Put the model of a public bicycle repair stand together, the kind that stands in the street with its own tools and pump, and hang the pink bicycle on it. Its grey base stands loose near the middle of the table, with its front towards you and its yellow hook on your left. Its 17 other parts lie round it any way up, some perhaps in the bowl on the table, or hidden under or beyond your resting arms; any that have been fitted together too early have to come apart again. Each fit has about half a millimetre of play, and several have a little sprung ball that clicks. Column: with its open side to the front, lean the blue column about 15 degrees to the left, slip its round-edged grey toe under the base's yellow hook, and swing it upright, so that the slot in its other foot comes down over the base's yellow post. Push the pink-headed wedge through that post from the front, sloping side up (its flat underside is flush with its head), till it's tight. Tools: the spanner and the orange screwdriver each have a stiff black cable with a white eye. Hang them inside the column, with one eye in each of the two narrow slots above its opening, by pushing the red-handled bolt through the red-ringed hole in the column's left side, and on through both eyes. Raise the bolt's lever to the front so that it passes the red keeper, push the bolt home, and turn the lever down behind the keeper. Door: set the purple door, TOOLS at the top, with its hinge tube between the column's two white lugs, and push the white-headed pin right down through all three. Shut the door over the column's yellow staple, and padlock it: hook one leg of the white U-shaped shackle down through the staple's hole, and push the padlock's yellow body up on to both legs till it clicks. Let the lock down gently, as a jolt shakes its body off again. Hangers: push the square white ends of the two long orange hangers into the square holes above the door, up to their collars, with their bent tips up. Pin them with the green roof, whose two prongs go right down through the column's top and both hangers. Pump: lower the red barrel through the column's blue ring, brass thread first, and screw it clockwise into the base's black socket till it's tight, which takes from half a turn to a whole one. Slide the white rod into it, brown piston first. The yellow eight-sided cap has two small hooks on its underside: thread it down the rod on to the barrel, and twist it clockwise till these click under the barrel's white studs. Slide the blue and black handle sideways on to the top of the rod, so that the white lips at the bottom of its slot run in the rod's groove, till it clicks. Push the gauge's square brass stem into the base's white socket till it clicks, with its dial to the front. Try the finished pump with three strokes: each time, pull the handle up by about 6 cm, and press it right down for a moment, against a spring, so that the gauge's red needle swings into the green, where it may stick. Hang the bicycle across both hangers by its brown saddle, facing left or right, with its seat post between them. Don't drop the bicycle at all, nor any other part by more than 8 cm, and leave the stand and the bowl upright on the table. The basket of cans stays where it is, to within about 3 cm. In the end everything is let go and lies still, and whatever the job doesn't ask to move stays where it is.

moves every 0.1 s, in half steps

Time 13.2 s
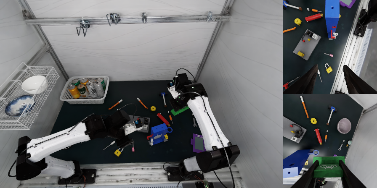C550 R554657362511592537588474539048 L486671320548586519535501406060

R570618513449452493500 L591486534
R555636503455456498500 L617486541
R544652498458458500500 L625490543503498495500
R526658498462462501500 L610504539503498495500
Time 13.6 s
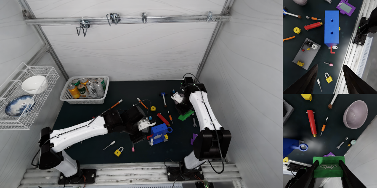C550 R565676363511598516579482559048 L503671326548586518535501406060

R518654502468466502500 L591516532
R506640499472472504500 L559520520
R500626498476478503500 L544518514
R497602494482484504500 L534508511503498495500
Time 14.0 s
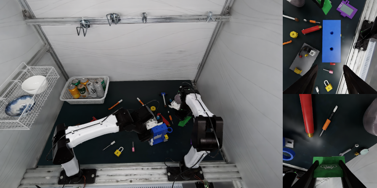C550 R567697364511599504570490570048 L511675328547586518535500406060

R496588488484488504500 L528506510
R496570482486492504500 L523504509
R495560476484496504500 L521500507
R496548472484498504500 L519498505
